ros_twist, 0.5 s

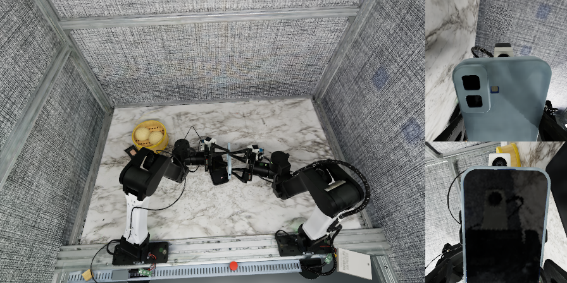R 291 -55 141, 35 93 -9, -24 -1 -97, 94. L 322 -35 129, -4 -100 -1, 23 -2 97, 74. Camera -117 21 921, 55 -1 -83, -5 -100 -3

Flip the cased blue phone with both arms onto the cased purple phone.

right_twist: {linear: {x: -0.003, y: -0.119, z: 0.002}, angular: {x: 0.01, y: 0.00, z: 0.00}}
right_gripper: {position: 0.094}
left_twist: {linear: {x: -0.002, y: 0.023, z: -0.003}, angular: {x: 0.12, y: 0.00, z: 0.01}}
left_gripper: {position: 0.060}
